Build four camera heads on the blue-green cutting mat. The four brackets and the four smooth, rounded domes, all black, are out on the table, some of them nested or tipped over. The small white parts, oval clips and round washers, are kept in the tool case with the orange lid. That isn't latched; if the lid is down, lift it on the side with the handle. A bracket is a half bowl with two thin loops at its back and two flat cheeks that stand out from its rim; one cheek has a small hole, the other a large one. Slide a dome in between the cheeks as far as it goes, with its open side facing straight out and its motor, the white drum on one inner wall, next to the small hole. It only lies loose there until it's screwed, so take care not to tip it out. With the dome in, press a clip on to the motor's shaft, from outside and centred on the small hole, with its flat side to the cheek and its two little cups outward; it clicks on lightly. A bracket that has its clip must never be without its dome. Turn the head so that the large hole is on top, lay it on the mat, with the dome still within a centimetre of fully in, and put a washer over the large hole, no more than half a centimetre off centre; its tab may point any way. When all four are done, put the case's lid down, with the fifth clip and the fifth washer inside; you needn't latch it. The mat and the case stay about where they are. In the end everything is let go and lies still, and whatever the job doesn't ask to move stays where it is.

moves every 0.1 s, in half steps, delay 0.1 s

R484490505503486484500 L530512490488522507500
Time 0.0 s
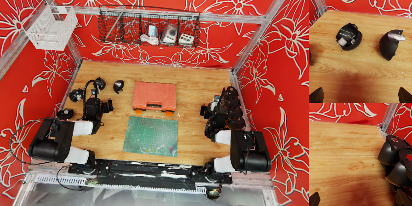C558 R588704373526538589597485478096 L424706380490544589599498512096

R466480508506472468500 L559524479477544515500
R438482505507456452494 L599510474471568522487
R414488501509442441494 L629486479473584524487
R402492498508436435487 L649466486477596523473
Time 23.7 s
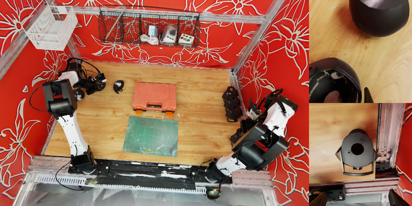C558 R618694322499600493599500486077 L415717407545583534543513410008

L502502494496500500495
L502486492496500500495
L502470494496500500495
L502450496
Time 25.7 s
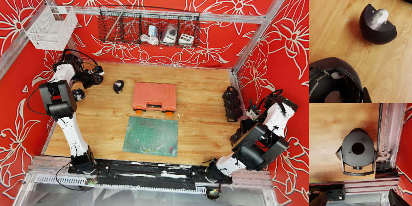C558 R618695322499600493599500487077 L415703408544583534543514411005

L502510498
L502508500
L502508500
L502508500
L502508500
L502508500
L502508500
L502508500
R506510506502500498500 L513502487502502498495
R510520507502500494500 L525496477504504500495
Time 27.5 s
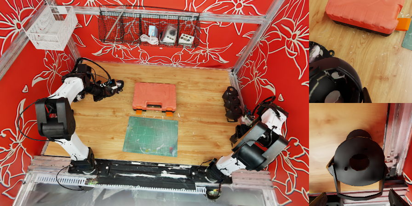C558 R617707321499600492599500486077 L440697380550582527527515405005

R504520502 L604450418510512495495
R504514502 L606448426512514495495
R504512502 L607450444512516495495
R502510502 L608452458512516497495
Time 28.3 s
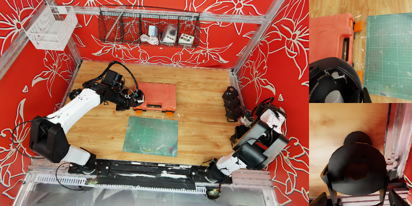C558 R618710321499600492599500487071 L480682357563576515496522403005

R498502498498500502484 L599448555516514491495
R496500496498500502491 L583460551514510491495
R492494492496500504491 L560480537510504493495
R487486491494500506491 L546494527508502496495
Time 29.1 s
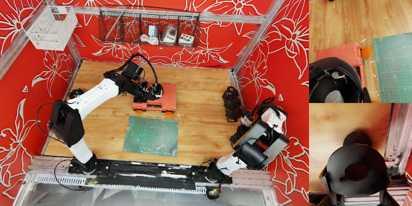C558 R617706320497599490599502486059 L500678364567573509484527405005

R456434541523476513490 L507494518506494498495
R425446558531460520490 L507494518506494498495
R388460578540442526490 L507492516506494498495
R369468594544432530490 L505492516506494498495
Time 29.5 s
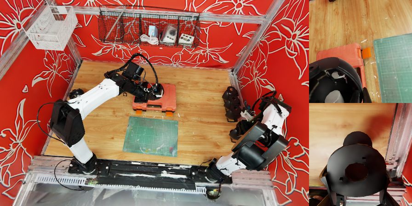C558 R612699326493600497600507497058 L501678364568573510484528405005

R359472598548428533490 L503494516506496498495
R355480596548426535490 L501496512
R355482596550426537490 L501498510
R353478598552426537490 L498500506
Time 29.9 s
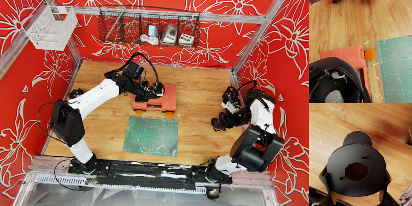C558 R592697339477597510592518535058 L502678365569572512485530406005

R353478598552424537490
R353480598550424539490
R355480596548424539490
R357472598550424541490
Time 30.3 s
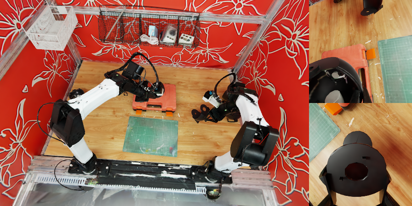C558 R570698352457589515568521570058 L502678366568572513486530406005

R359466600552426541490
R361464596552426541490
R371466587548432537490
R378466579542438536490
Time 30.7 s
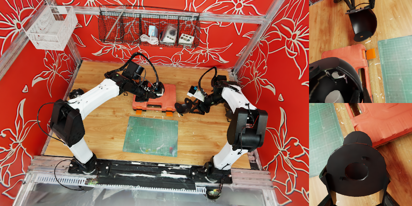C558 R550698365439578510535515593058 L502678366568572513486530406005

R396466566536448532490
R409468555532456530490
R428472540523466525490
R442472531519474521490
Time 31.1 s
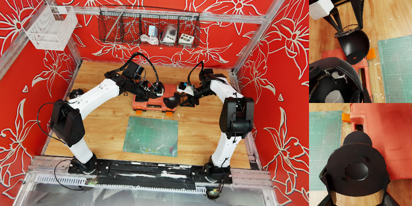C558 R536698375429570504509504599059 L502678366568572513486530406005

R457474520513482517490
R467474510509488516490
R474474503507492514490
R478476503505492514490
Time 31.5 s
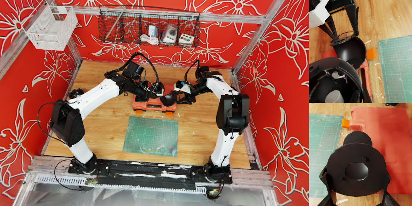C558 R532698379427568502502499600059 L502678366568572513486530406005

R478476503505494514490
R478476503505494512490
R480476501503494512490
R482480501503494510490
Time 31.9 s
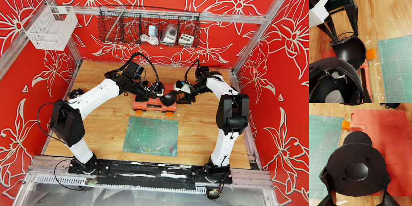C558 R531697379425566502501498600059 L502678366568572513486530406005

R488486499500496508490
R494496496
hold
hold
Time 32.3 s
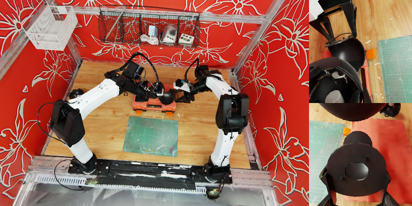C558 R529694379423563501499497600059 L502678366568572513486530406005

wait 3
L506502502498500498495
L512504503496500498495
L523514509
L531518512496498496495
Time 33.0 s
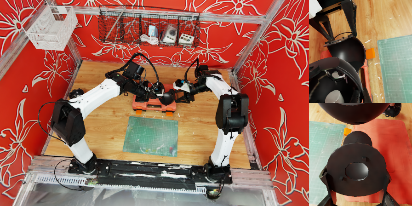C558 R529694379422563501499498600059 L502679366568573512486529405005

L537520510
L542518508502500494495
L544520506504500494495
L544526506504498494495
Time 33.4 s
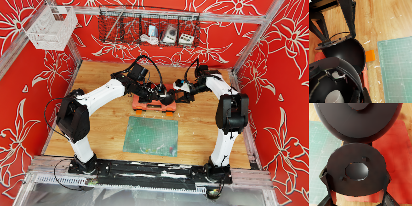C558 R529695379423563501499498600059 L506684367568573510485527405005

L544534504
L540540502500498498495
L532538504
L528534504
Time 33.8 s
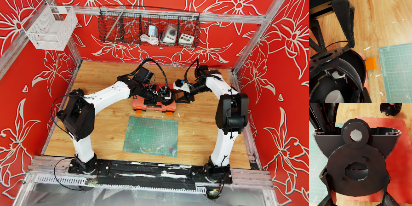C558 R529695379423564501499498600059 L512688367569572509485527405005

L522530503
L522528501502498502495
L516522499
L510518501
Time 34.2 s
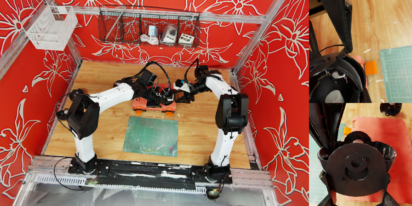C558 R529695379423564501499498600059 L516692367569572509484526405005

L506508504
L504502504
L504504504
L504504504
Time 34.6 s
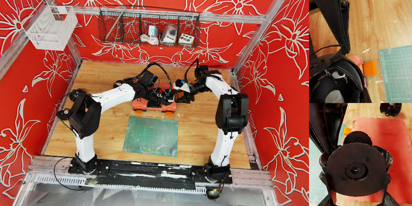C558 R529695379423563501499498600059 L516694367568572509484526405005

L504504502
L502506500
L500506498
L500506498
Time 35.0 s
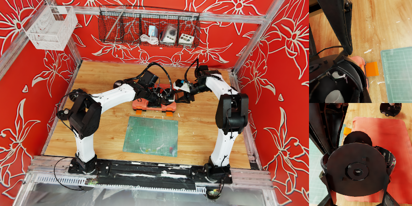C558 R529695379423563501499498600059 L517693367569572510485528405005

L500504498
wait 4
L498502498
L494500494498502500517
L492500492496502502517
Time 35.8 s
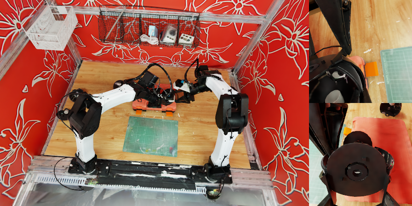C558 R529695379423563501499498600059 L517694367568572510485527405006

L479486489496504502514
L465474486496504502500
L449450487
L439422489500500498500
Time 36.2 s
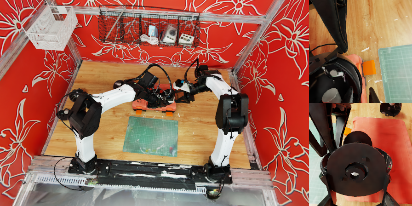C558 R529695379423563501499498600059 L515695366567574509484525405021

L444418493
L458426492504502494500
L475452489
L485468489
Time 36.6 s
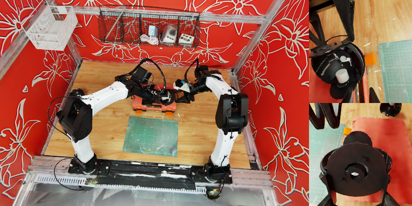C558 R529695379423563501499498600059 L509687367568573511486527405021

R504494498 L489472491
R510490497500502502490 L490470493500502496500
R532468504500512504490 L488476505498498498500
R555446511502522508490 L485482515498496498500
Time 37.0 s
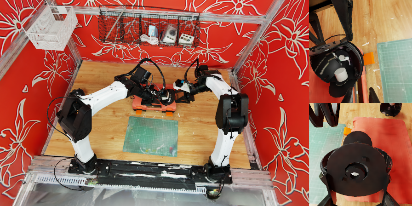C558 R529695379423563501499498600059 L508687366567573510486526404021

R561412517507532512490 L489480515
R555382521509538516490 L493482510
R523362513511536521490 L496486502
R498354508511534525490 L498488500
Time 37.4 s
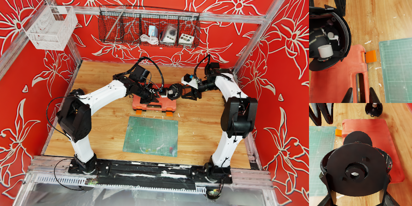C558 R539684382422561514514495599059 L507686368567573511488526404021

R482352501512530529490 L498488500
R478354497512530533490 L498488500
R475360487510526535490 L498490502496498498500
R473368481508522538490 L496492502496496498500
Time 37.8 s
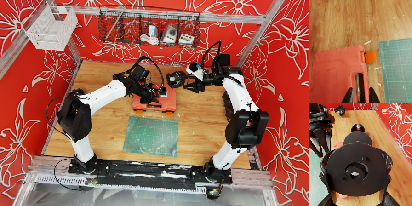C558 R537662382419550531530490595059 L507686368567573511487525404021

R477368477506520538490 L488516533488484503500
R480368473506518540490 L477540561482474507500
R484366465508516540490 L471560590476464509500
R486364459510514541490 L464582600471460514500
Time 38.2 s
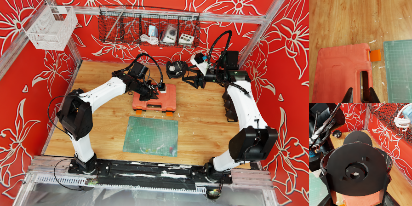C558 R534643377415534541541493591059 L505685374567573513494522403021

R488366457510512539490 L461588598469458516500
R488370457512512539490 L461584598471458516500
R482380459512512535490 L463578596475458515500
R474390459512512533490 L463578596475460513500
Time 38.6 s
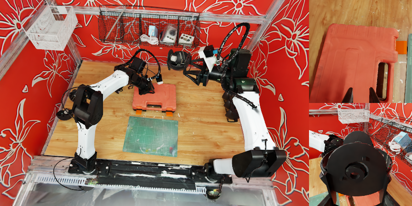C558 R532626370413519546546497589059 L501695389561578514510510401021

R462402464514510529490 L469574590481466511500
R456414470514510527490 L473572582485470511500
R459430478511510523490 L479570551487478511508
R465440486511510521490 L485568527488486509508
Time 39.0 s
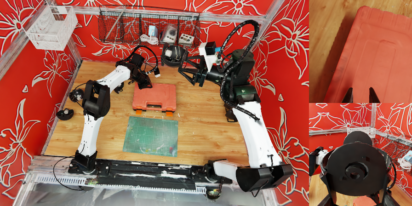C558 R522611359410504543543501590059 L496704406556581518528502404022

R478450495511512517490 L490562505490492509500
R488456499511512513490 L492556498492494508500
R498464506511514511490 L492546500494494508500
R504468508511514509490 L492546500496494508500
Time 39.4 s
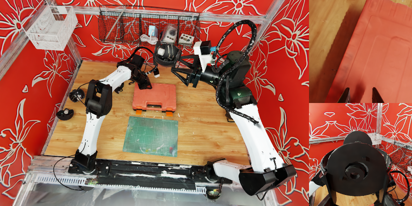C558 R516607355408499540540504592059 L496709408555582517531500405028

R511470509512516507490 L492546498496496508500
R513470509512514507490 L492544498496496506500
R513472509512514507490 L492544496494496506500
R513472511512514507490 L492542498494496506500
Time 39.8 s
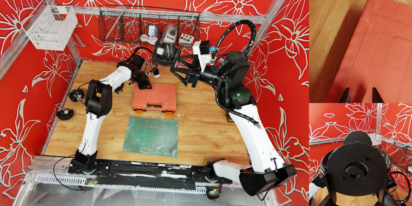C558 R515607355409499541541505591059 L496709408555582518531500405028

R513472511512514507490 L492540498494496506500
R511476509512512505490 L492536498496496506500
R506484508508508504490 L494526498496498506500
R504492506504504502490 L494520496498498506500
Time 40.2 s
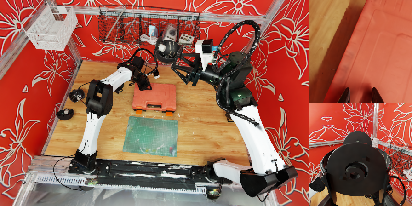C558 R517604356411495545544502590059 L496712409554582518532500405028

R502500506 L494520494496498506500
R500504504 L494518494496498506500
R500504502 L494518494496498504500
R500504502 L494518494496498504500
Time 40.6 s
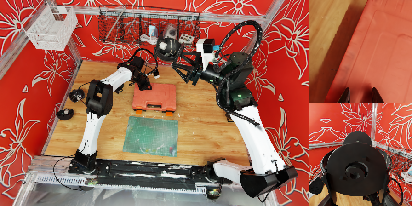C558 R517603356411494546546500589059 L496712409554582518532500405028

R500504502 L494518494496498504500
R500504502 L494518492496500504500
R500504502 L494516494496500504500
L494518492496500506500
L494518492496500506500
L496518492496500504500
L494516494496500504500
L488514493489474511500
L479510491483450515500
L483494479479430519500
L484480467477418521500
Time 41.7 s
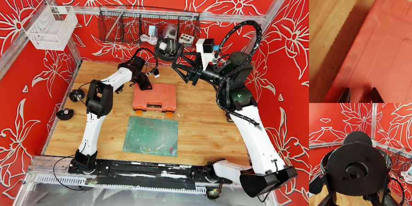C558 R517603356411494546546501589059 L496712409551583522543497410028

L489470453473412522500
L495462442473410518500
L501460440475410513500
L507458440477412511500
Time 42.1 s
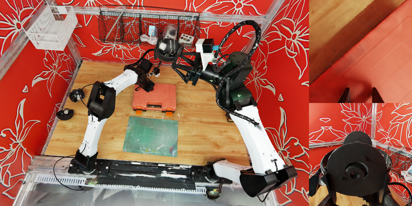C558 R517603357411494546546501589059 L497712406531590530575497434028

L515462445480418509500
L523468455486424507500
L528484472492438504500
L527500478494452502500
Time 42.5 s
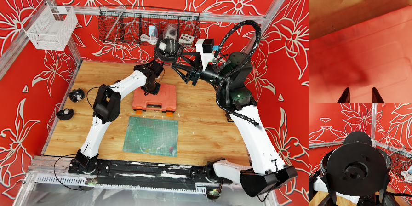C558 R517603357411494546546501589059 L501710397513595529594497466028

L515506487496468502500
L508506492500478500500
L503512490498488500500
L503520488496494500500
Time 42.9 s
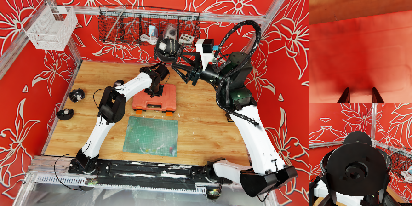C558 R517603357411494546546501589059 L503712396507595530598499482028

L503520488
L503520488494500500500
L503520486494500500500
L503520486494500500500
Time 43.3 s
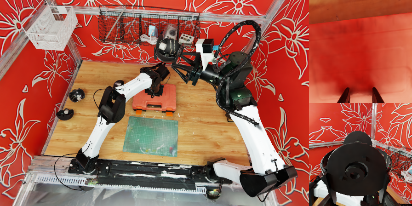C558 R517603357411494546546501589059 L503712396506595531599499484028

L503520486494502500500
L503520486492502500500
L503520486492502500500
L503520486492502500500
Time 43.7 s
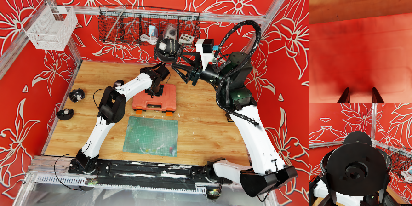C558 R517603357411494546546501589059 L503712396506595532599499485028

L503520486492502500500
L503520486492502500500
L503520486492502500500
L503520486492502500500
L503520486492502500500
L503520486492502500500
L503520486492502500500
L490520503504486502500
L477522519514472501500
L448514535528456502500
L425504548536446506500
L399498560542440508500
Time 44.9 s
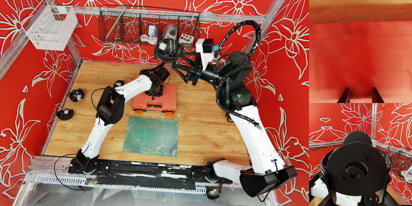C558 R517603357411494546546501589059 L502712397504592540600498494028

L382492567545436512500
L389494556537444508500
L406496545528454506500
L433510526516468503500
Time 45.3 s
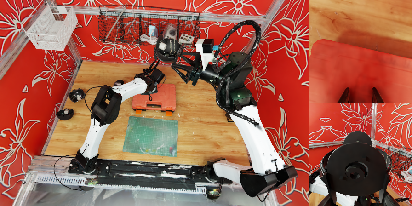C558 R517603357411494546546501589059 L491712405490582557598499519028

L454522509508480504500
L468532496498490502500
L471538490492494502500
L473540487488496505500
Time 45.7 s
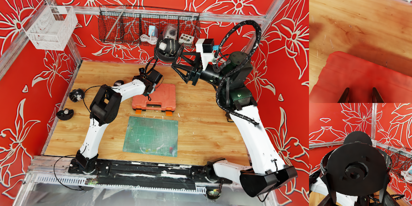C558 R517603357411494546546501589059 L485711410482574565595496530028

L475542485486498505500
L475542483484498505500
L475540483484498505500
L477542481482498505500
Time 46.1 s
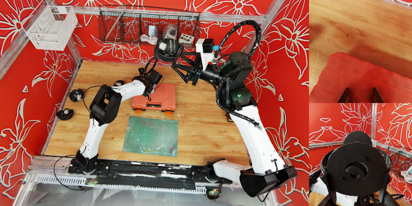C558 R517603357411494546546501589059 L485711410482573566595496531028

L477542481482500505500
L477542481482500505500
L477542481482500505500
L477540481482500505500
L477542481482500505500
L477542481482500505500
L477542481482500505500
L477542479480500505500
L477542479480500505500
L477542479480500505500
L500500500500500500500
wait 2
L498504498
R515530509493514488490 L494498494496500502500
R529560520489526477490 L491490490494500504500
R553592523478538467490 L494470492494500502500
